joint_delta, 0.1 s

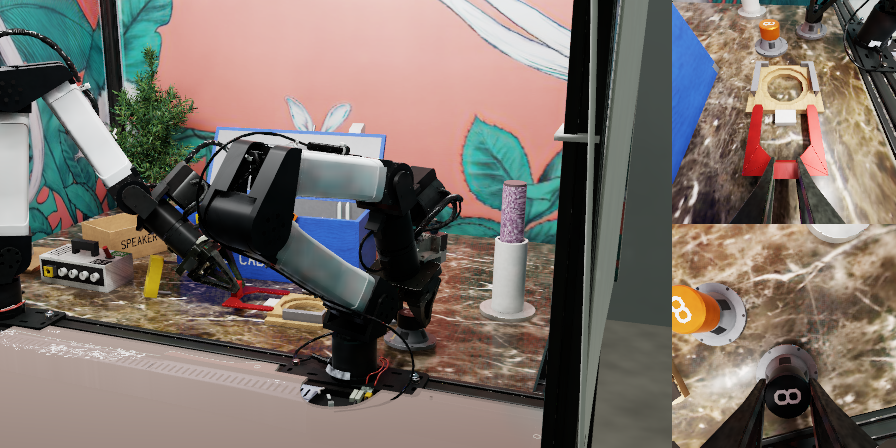R joints -21 35 25 -55 -1 -4, 138 -348 47, 34 -11 -93, -28 -96 1, 42. L joints -51 95 35 15 29 27, 189 -24 38, 4 -78 -62, -100 -6 0, 22. Camera -973 -642 518, 90 34 -27, 35 -94 0

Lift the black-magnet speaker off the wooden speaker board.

R500492483548487493458 L500500500500500500478
